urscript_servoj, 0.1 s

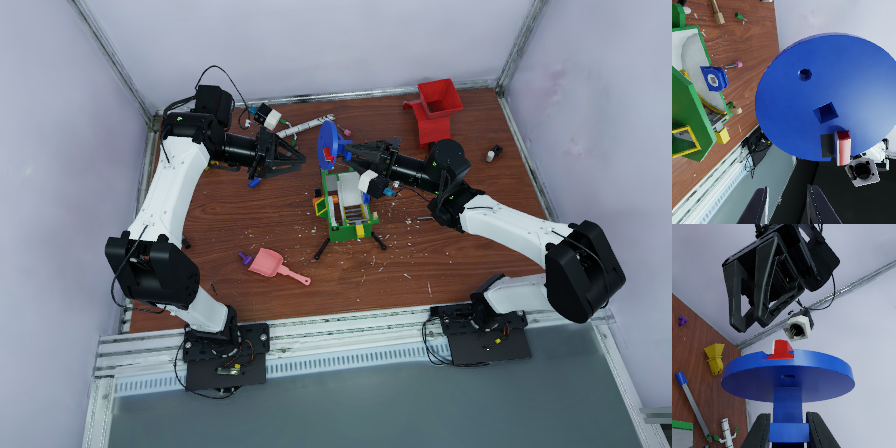R joints 32 72 41 38 -35 -57, 278 -14 315, 38 92 9, 41 -26 88, 19. L joints -12 90 92 -72 64 -17, 274 94 310, -4 -91 -41, -11 -40 91, 21. Camera -199 45 936, 46 -2 -89, -9 -100 -2
servoj([0.5623, 1.2599, 0.7140, 0.6709, -0.6131, -1.0004]) # right
rq_move(199) # right
servoj([-0.2120, 1.5741, 1.5984, -1.2482, 1.1138, -0.3010]) # left
rq_move(193) # left

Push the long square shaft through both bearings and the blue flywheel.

servoj([0.5211, 1.2354, 0.9015, 0.2035, -0.7053, -0.9911]) # right
rq_move(255) # right
servoj([-0.1175, 1.5323, 1.5649, -1.2745, 0.9754, -0.1133]) # left
rq_move(179) # left
